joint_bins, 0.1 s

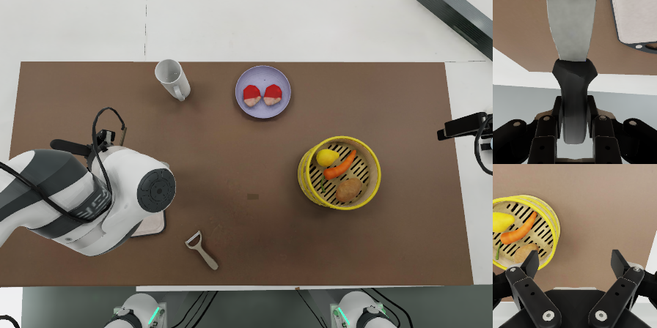R joints -6 3 1 -91 0 93 -4, 568 -446 307, -1 -1 -100, 1 -100 1, 88. L joints -13 -2 -12 -123 57 108 53, 557 400 206, 29 75 -59, -96 26 -13, 27. Camera 459 6 746, 12 0 -99, -1 -100 0

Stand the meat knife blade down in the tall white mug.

128 128 128 128 128 128 128 255 124 139 128 144 140 121 133 0
